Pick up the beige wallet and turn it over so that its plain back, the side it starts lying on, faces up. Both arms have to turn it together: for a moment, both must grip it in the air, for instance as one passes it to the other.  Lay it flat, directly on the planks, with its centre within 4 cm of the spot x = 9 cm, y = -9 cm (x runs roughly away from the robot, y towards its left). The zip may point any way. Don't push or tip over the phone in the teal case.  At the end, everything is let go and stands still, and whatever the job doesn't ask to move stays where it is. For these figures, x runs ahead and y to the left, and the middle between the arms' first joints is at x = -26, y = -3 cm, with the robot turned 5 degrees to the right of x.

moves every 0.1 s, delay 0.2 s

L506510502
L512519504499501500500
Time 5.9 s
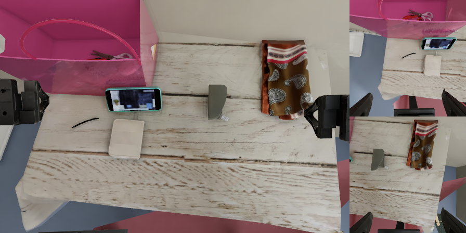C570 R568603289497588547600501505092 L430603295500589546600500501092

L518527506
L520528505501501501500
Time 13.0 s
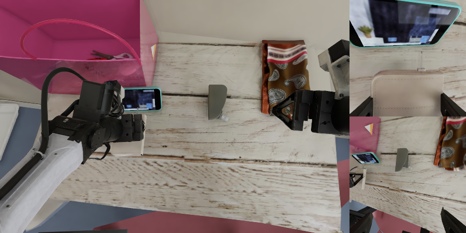C570 R553614294462583541592539506092 L469661305531587539595468498080

R458512508496497530500 L517472500503495471490
R458511507495497530500 L517474498501496471490
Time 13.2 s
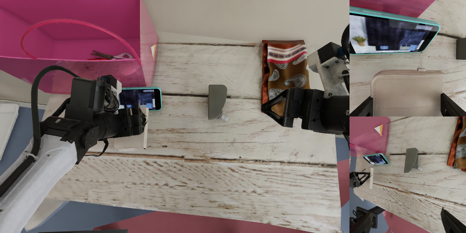C570 R548617296452578540586550507092 L471657307541581542590455498080

R459511507494496531500 L516473498501496471490
R460510505494496531500 L517472498501496471490
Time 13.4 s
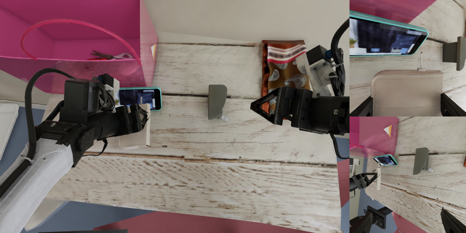C570 R541621299440570539577563507092 L474655308552573545581441501080

R460510504494496531500 L516472497501496471490
R460509503493496531500 L516472496500497471490
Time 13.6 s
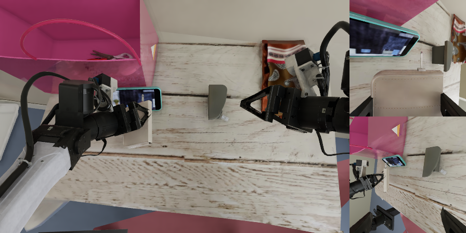C570 R538623300433564538571570508092 L475653308558567546575434501080

R461509502491496531500 L515473495499497471490
R461510500489496531500 L514473495498497471490
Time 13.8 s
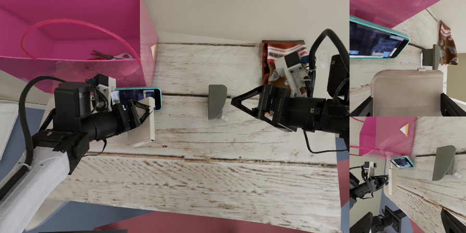C570 R532625302425554537561579510092 L478651309566557549565424501080

R462511499488495531500 L514474494497497471490
R461512496486495530500 L513476494496497471490
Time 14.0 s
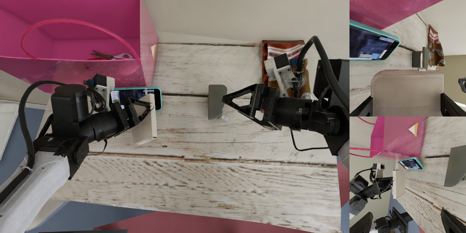C570 R527627305418543537550586512092 L480648310572547551555416500080

R462515495483494530500 L512479493494498471490
R461517492479493529500 L511484493491498472490
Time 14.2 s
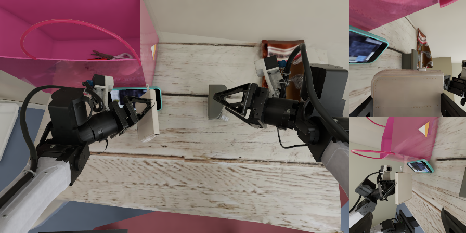C570 R521629307412530536538591516092 L482643310577534554543410496080

R463520491476493526500 L510490493489499474490
R472519490474494520500 L508494494489499480490
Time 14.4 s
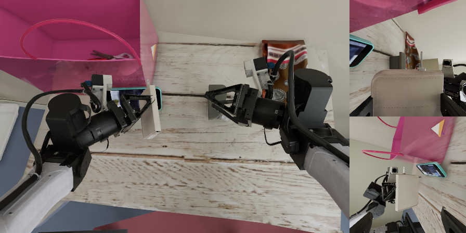C570 R515629308407516534524595520092 L483640311580522556530405494080

R477517491476496514500 L507496495489500484490
R480511493482497510500 L507495495492500487490
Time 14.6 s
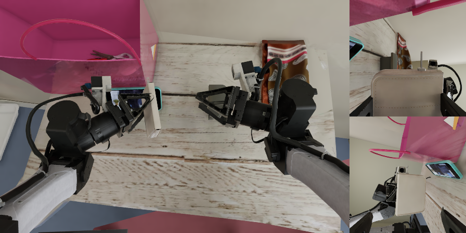C570 R510632307405508530512598514092 L484639311581514557519402497080

R481508494487498508500 L506493496495500489490
R484508497489499506500 L505495496495500491490
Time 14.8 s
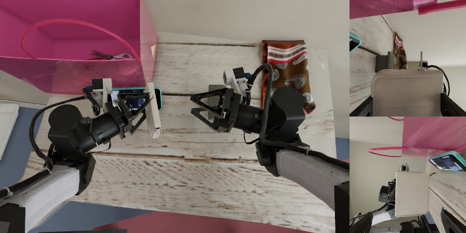C570 R506633305404503527505600506092 L485638310582510556512401500080

R488508499491500505500 L504495497496499493490
R492506501493501503500 L504495498497499495490
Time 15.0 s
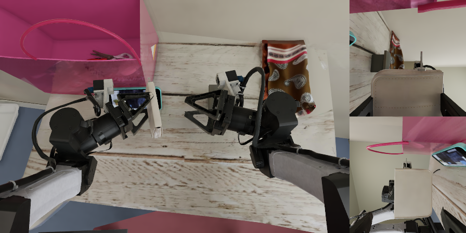C570 R503634305403501525502600503092 L485638310582507556508400501080

R493506500495501502500 L503495498498499495490
R492504499497501501500 L502494499499499495490
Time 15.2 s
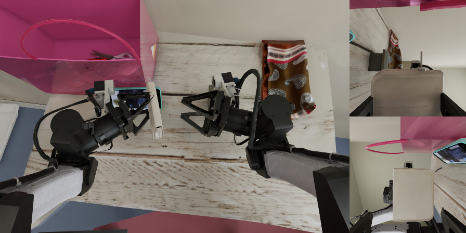C570 R502634305403501525501600501092 L486638310583507556507400503080

R490504498 L502495499499499495490
R490504498 L503495499499498495490
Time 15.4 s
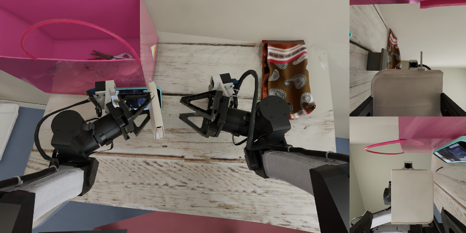C570 R501634304403501525500600499092 L486637310583505556504400502080

R493503499 L502495499499498496490
R496503500 L502496499499498497490
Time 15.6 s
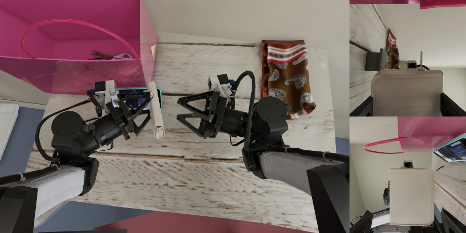C570 R500635304403501525500600499092 L486637310583504556503400502080

R498503500 L500495500500498497490
R498503500 L500495500
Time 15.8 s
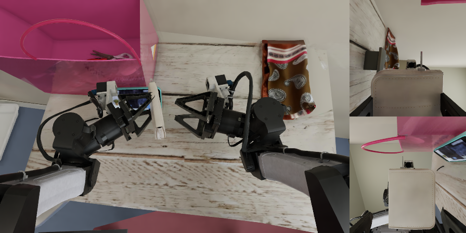C570 R499635304403501525500600499092 L487637310583503556502400503080

R498503499 L500497501
R499502500
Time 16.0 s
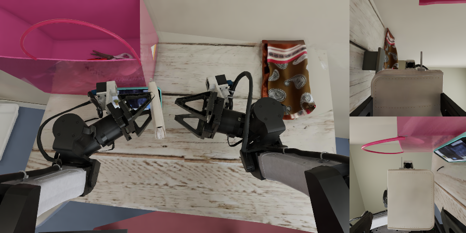C570 R499635304403501526500600499092 L487636310583502556501400502081

R499502500 L500498500
hold
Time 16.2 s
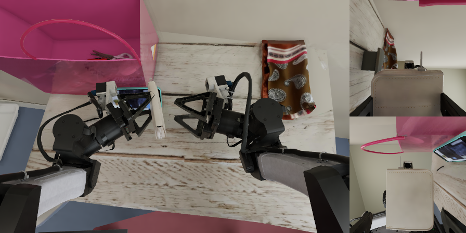C570 R499635304403501526500600498092 L487636310582502557500400503081

hold
hold
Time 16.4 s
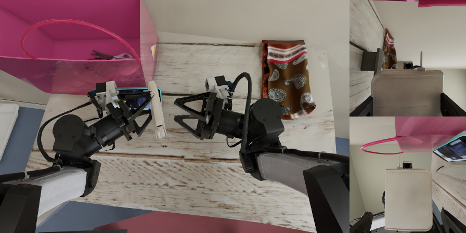C570 R499635304403501526500600498092 L487636310582502557500400503081

hold
R494500498
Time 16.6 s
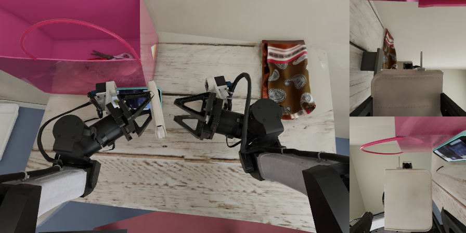C570 R499635304403501526500600498092 L487636310582502557500400503081

R489500497
R484500496
R484500497
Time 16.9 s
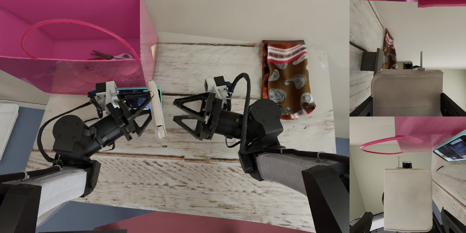C570 R497635303403501525500600498092 L487636310582502557500400503081

R489500500
R491500501
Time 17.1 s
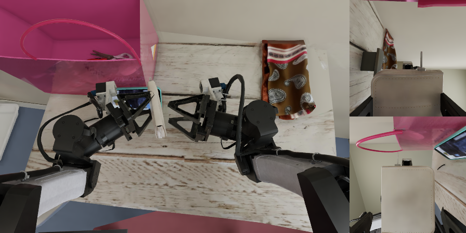C570 R494635302403501525500600498092 L487636310582502557500400503081

R492500501
R491499500
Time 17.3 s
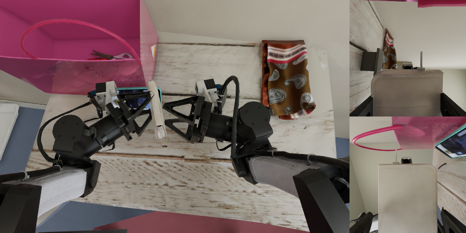C570 R492636301403501525501600497092 L487636310582502557500400503081

R493498500
R493498500
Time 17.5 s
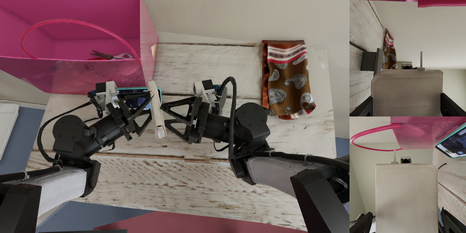C570 R490636301403501525501600497092 L487636310582502557500400503081

R493498500
R492498500
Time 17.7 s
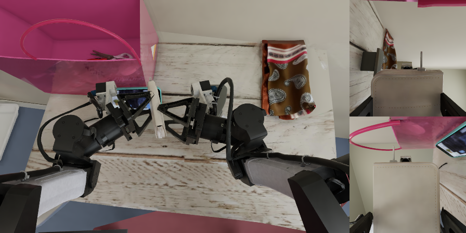C570 R489636301403501525501600497092 L487636310582502557500400503081

R495498501
R498498502
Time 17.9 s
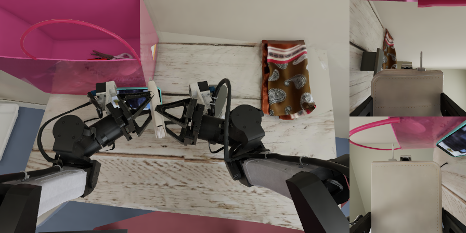C570 R488636300403501525501600497092 L487636310582502557500400503081

R500498502
R500498502500501500471
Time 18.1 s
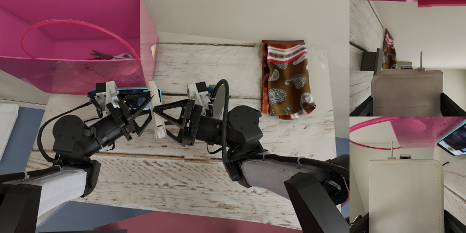C570 R487636300403502526501600497092 L487636310582502557500400503081

R500498501500500500471
R500498501500500500482
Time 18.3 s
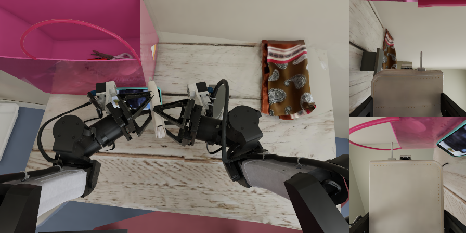C570 R487636300403501526501600498081 L487636310582502557500400503081

R500498501500500500483
R500499501500500500483
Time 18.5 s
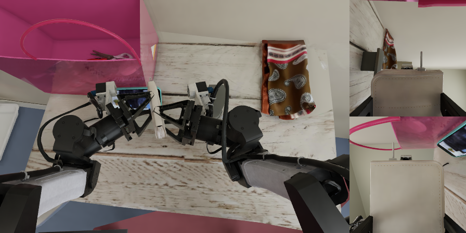C570 R487636300403501526501600498080 L487636310582502557500400503081

hold
hold
hold
R500498501
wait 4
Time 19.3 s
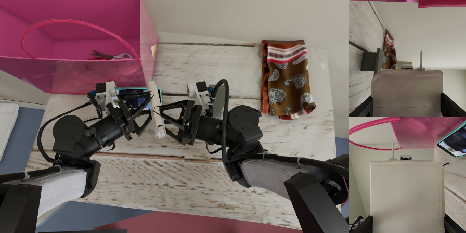C570 R487636300403501526501600497080 L487636310582502557500400503081

L500499500500500501514
L500499500500500501512
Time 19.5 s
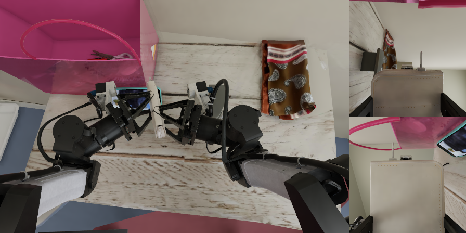C570 R487636300403501526501600497080 L487636310582502558500400503081

L501498500501500501509
R499496499 L501497500
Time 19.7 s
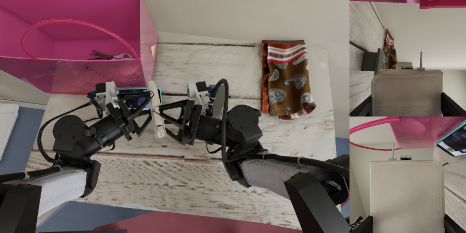C570 R487637301404503527501600495080 L486637310582503558500400504091

R499496499 L501498500
R500496499 L500498500
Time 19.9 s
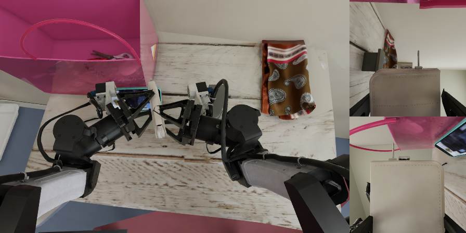C570 R487637301404503527501600495080 L487637310582503558501400503091

R499496499 L489498501
R499497499 L478499501
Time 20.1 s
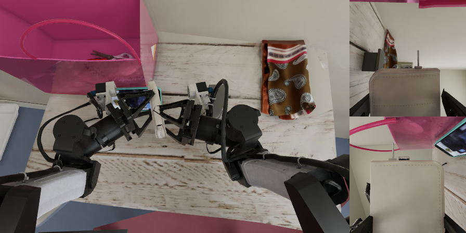C570 R487637301404502527501600496080 L487636310582502558501400503091

R501500500502500497490 L467494503501498499500
R503503500502501492490 L461488505502495499500
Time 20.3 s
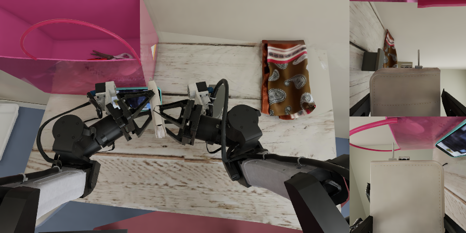C570 R487636301404502527501600497080 L485636310582502557501400503091

R503501500503501492490 L469489503501496500500
R505494501509501490490 L472485504501493500500
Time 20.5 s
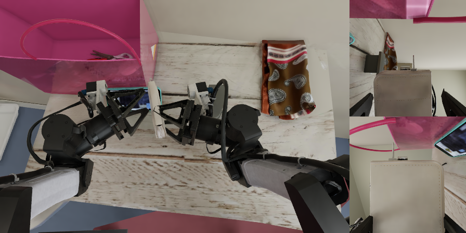C570 R488640300404508526506599491080 L478634311580501561501400501091

R506495503510501487490 L472480508503489500500
R506497503510501486490 L471475511505487500500
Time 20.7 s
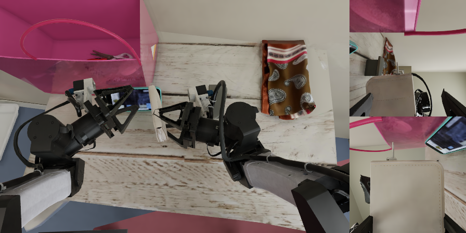C570 R488640299404512525510599491080 L474632311578501563500400501091

R508496506513501483490 L469474514505485500500
R510498507513502480490 L466474517505483500500
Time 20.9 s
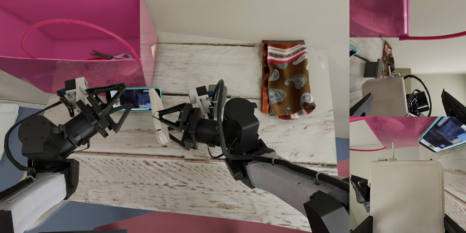C570 R489642298405521525519598490080 L470628311575499566501400498091

R511499508515502477490 L469476516505484500500
R511499510516501476490 L473481515504487500500
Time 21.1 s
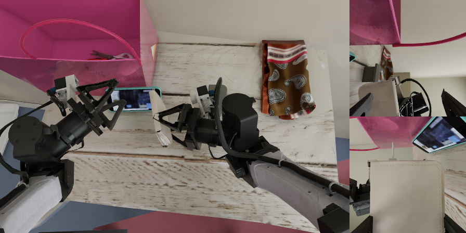C570 R490644298408532525530595489080 L466625313570498571501400496091

R511500511516501476490 L481489512502491499500
R510502510515500475490 L486494509501494499500
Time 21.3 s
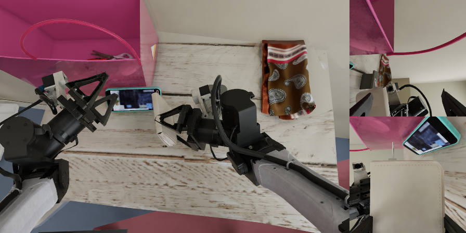C570 R493646298413543526542590491080 L463621314566496575502400494091

R510503508514500474490 L490497507501495499500
R511503508513500474490 L491497507501496499500
